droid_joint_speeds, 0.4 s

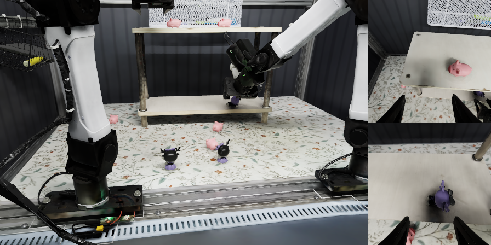R joints 35 97 53 1 27 23, 401 -116 118, 79 1 -61, 0 -100 -1, 64. L joints -32 86 104 -53 -27 -19, 382 161 397, 86 1 -52, 2 -100 2, 67. Camera -445 175 364, 92 -12 -37, -13 -99 0

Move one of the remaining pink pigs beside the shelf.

[0.31, 0.28, 0.16, -0.21, 0.40, 0.55, 0.26, 0.25, -0.31, -0.45, 0.06, 0.27, 0.17, 0.27]
